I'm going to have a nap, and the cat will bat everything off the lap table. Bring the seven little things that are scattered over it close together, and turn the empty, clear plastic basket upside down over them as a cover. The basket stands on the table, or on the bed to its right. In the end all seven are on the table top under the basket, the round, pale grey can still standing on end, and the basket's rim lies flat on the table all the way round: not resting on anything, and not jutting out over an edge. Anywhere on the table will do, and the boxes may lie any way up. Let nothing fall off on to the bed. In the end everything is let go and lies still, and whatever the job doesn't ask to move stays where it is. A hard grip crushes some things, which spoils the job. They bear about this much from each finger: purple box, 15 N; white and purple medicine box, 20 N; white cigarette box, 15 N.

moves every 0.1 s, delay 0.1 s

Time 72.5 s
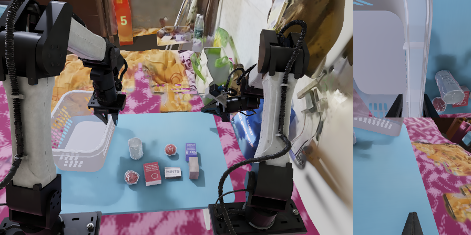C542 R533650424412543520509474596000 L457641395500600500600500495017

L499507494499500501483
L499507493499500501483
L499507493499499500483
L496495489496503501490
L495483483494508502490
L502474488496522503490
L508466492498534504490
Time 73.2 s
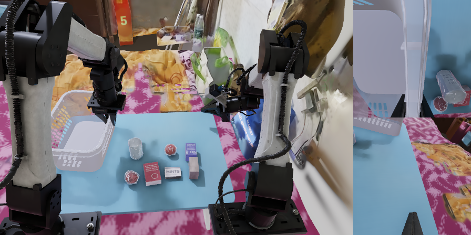C542 R533650424412543520509474596000 L456641393497600498600503490017

L518464499502542502490
L527464503504546501490
L532468504505547501485
L531469506505545502485
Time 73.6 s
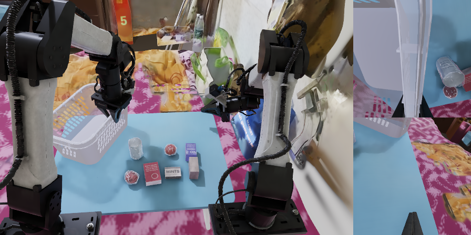C542 R533650424412543520509474596000 L462636394495600499588504452015

L530472509507544502485
L529474511507544502490
L528478511508545503490
L528481513508545503490
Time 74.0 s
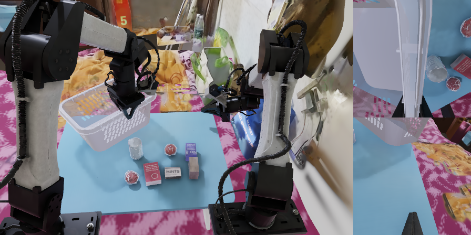C542 R533650424412543520509474596000 L473632395497600505560505421015

L527487513509544504490
L527492516510544504490
L520502512508536504490
L514510509506528503490
